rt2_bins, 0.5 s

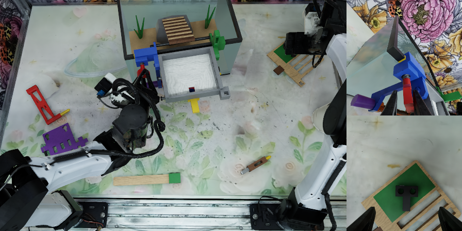R 535 -397 62, 51 1 -86, 1 -100 0, 87. L 353 98 186, 99 -6 -11, 5 -57 82, 23. Camera -1 3 844, 34 2 -94, 1 -100 -2

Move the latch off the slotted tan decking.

0 128 128 128 128 128 128 20 112 130 130 127 129 129 191
